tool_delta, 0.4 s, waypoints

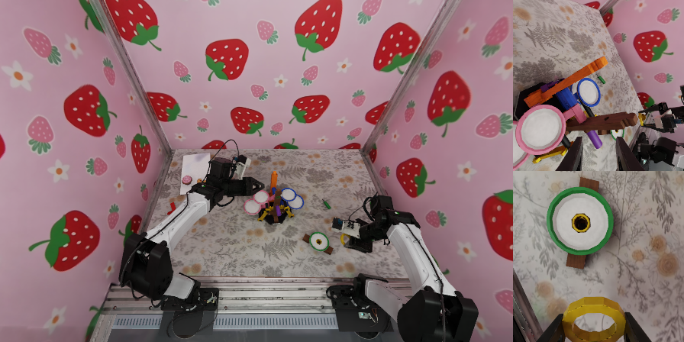R 344 780 296, -28 95 15, 34 -5 94, 49. L 4 652 455, 82 46 34, 57 -70 -43, 31. Camera 886, -1 78 63, 100 1 0

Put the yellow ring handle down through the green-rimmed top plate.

R555502481495526503457 L478545507514503507499
